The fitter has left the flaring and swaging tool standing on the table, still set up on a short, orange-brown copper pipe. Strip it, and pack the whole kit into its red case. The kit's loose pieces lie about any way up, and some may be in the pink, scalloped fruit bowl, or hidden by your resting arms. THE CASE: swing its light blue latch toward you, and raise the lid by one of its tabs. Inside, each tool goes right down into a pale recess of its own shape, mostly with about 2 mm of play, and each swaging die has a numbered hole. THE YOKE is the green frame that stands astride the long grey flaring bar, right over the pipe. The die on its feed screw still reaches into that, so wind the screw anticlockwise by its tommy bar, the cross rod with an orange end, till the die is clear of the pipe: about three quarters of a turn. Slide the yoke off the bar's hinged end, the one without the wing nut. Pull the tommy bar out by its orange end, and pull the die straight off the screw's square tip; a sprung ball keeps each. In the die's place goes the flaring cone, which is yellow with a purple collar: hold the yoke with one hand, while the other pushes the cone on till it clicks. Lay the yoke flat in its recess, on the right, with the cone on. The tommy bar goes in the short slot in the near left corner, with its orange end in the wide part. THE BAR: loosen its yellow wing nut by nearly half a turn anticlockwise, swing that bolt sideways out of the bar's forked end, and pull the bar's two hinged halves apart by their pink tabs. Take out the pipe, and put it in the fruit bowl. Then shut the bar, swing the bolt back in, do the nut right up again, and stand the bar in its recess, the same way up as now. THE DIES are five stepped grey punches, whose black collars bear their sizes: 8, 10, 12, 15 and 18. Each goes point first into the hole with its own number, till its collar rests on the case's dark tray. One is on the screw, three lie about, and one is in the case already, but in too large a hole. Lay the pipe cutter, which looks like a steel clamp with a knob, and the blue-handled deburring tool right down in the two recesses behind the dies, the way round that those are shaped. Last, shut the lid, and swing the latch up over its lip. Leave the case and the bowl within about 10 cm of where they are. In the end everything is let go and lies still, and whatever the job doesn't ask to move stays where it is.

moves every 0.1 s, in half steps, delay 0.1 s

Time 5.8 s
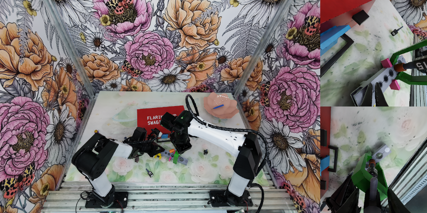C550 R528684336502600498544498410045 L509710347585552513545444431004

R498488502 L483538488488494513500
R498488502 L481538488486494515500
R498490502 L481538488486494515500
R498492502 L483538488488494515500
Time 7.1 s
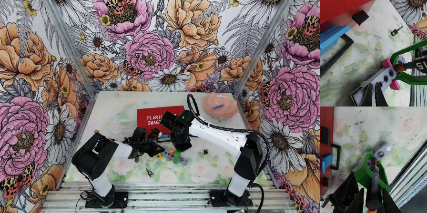C550 R527683336500600500544500410025 L509710347585552513545444431004

R500502500500500500492 L483536490488494513500
R500502500500500500492 L483536490488494513500
R500500500500500500492 L483536490488494515500
R500500500500494500490 L481538488486494515500
R500502500500490500490 L483538488486494515500
R500500500500462500490 L483536490488494513500
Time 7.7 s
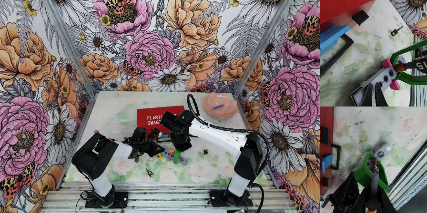C550 R527683336500600500544500410021 L509710347585552513545444431004

R500500500500438500490 L483536490488494513500
R500500500500400498490 L483536490488494513500
R500498500500374498490 L483536490488494513500
R500498500500356498490 L483536490488494515500
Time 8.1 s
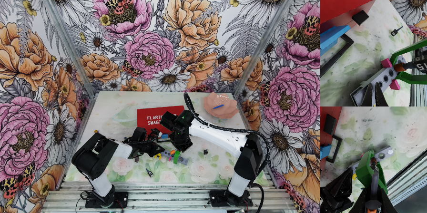C550 R527683336501600500568499427021 L509710347585552513545444431004

R500496500500346498490 L481538488486494515500
R500496500500342498490 L481538490488494515500
R500494500500340498490 L483536490488494513500
R498494500500338498490 L483536490488494513500
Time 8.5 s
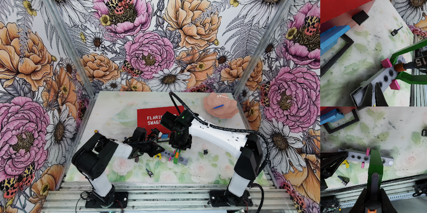C550 R528682336501600500599499487021 L509710347585552513545444431004

R498494502500338498490 L483536490488494513500
R498496502500338498490 L483536490488494513500
R498496500500336498490 L483536490488494515500
R498496500500336500490 L481538488486494515500
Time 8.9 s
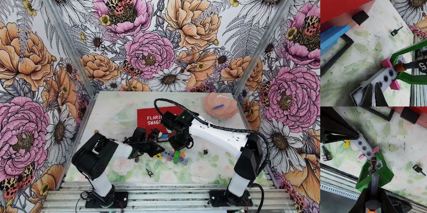C550 R528682336501600500581499558021 L509710347585552513545444431004

R498496500500336500490 L481538488486494515500
R498496500500336500490 L483536490488494513500
R496494500500338500490 L483536490488494513500
R496494500500348500490 L483536490488494513500
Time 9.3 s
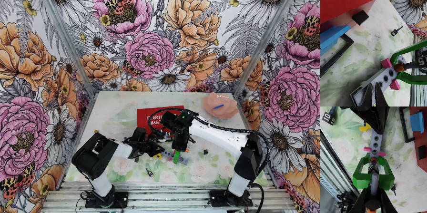C550 R528681336502600500519499598021 L509710347585552513545444431004

R496496500500358500490 L483536490488494513500
R496496500500400500490 L483536490488494515500
R496496500500436502490 L483538488486494515500
R500498496498466500524 L483538488488494515500
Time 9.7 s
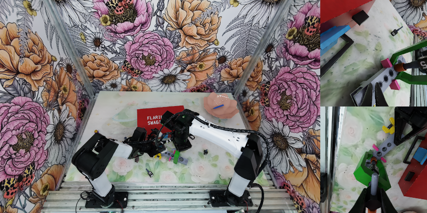C550 R528681336502600501461500592021 L509710347585552513545444431004

R505498493496480498524 L483536490488494513500
R505484493496488500516 L483536490488494513500
R503470490494492499500 L483536490488494513500
R496460496496500504500 L483536490488494513500
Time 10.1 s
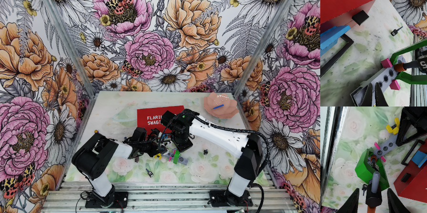C550 R529680336503600502453499588044 L509710347585552513545444431004

R492458497496506504500 L483536488486494515500
R497478494494536501500 L481538488486494515500
R501496492492566499500 L483536490488494515500
R503514490488606499500 L483536490488494513500
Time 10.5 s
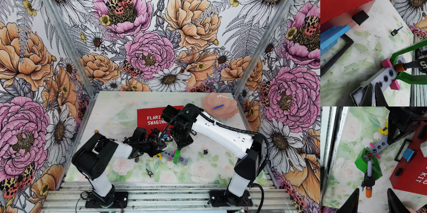C550 R528672337499600505459495591044 L509710347585552513545444431004

R501516492490634501500 L483536490488494513500
R499516494490654501500 L483536490488494513500
R496516496492664503500 L483536490488494513500
R496516496492670503500 L483536490488494515500
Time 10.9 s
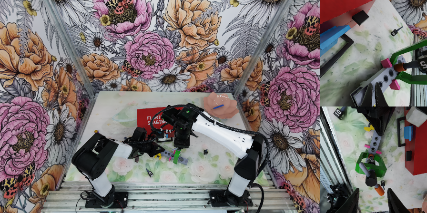C550 R528671337500600504519496598044 L509710347585552513545444431004

R496516496492672503500 L481538488486494515500
R494516495492674503500 L481538488486494515500
R494516495492674503500 L483536490488494513500
R494516495491676505500 L483536490488494513500
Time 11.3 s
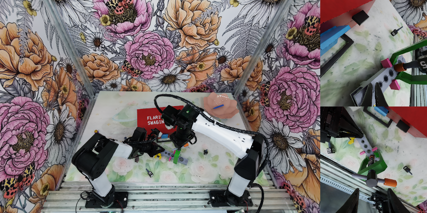C550 R528671336501600504585498553044 L509710347585552513545444431004

R493514495491674505500 L483536490488494513500
R493516495491676505500 L483536490488494513500
R493516495491676505500 L483536488488494515500
R490516499493664505500 L481538488486494515500
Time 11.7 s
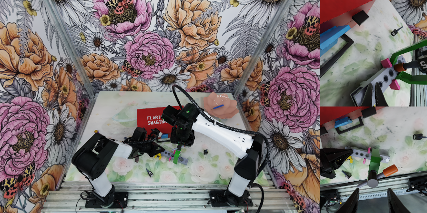C550 R528671336500600503596501472044 L509710347585552513545444431004

R488514501493650507500 L481538488486494515500
R488524503493604505500 L483536490488494513500
R486532502495564506500 L483536490488494513500
R490546501494534501500 L483536490488494513500
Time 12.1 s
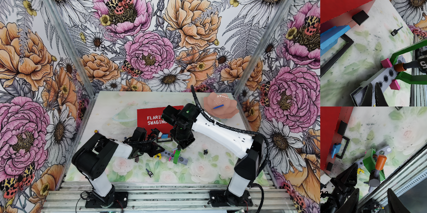C550 R528672337499600503559503420044 L509710347585552513545444431004

R494558495492518499500 L483536490488494513500
R496550496492508499500 L483536488488494515500
R496542496494504499500 L481538488486494515500
R494526497 L481538488486494515500
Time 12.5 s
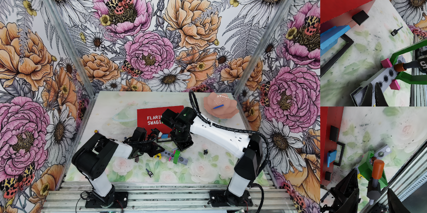C550 R528678336501600502551501414044 L509710347585552513545444431004

R494520495 L483536490488494513500
R494514495 L483536490488494513500
R497514494 L483536490488494513500
R499514494 L483536490488494513500
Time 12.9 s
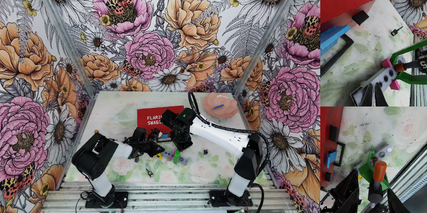C550 R528679337501600502550502414044 L509710347585552513545444431004

R499514494 L483536488488494515500
R499512494 L481538488486494515500
R498508496 L481538488486494515500
R498506498 L483536490488494513500
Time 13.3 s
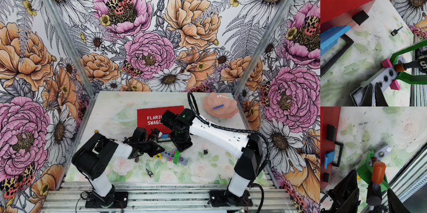C550 R528680336501600501550500414044 L509710347585552513545444431004

R498504500 L483536490488494513500
R500504500 L483536490488494513500
L483536490488494513500
L483536490488494515500
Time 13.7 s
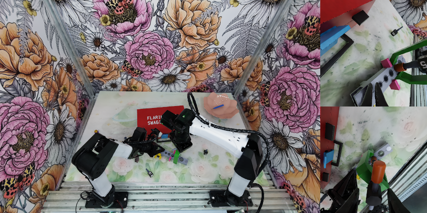C550 R527680336500600500550500414044 L509710347585552513545444431004

L481538488486494515500
L481538488486494515500
L483536490488494513500
R500502500500500500468 L483536490488494513500
R500502500500500500468 L483536490488494513500
R500502500500500500484 L483536490488494513500
R500502500500500500491 L483536490488494515500
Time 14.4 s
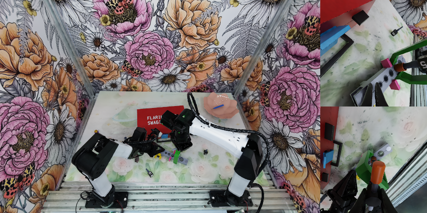C550 R527680336500600500550500413022 L509710347585552513545444431004

R500502500500500500491 L481538488486494515500
R500502500500500500491 L481536490488494515500
R500502500500496500490 L483536490488494513500
R500502500500492500490 L483536490488494513500
R500502500500468500490 L483536490488494513500
R500502500500444498490 L483536490488494513500
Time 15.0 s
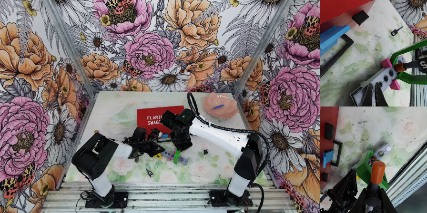C550 R527680336500600500551500414022 L509710347585552513545444431004

R500500500500412498490 L483536488488494515500
R500500500500390498490 L481538488486494515500
R500500502500374498490 L481538488486494515500
R500500502500366498490 L483536490488494513500
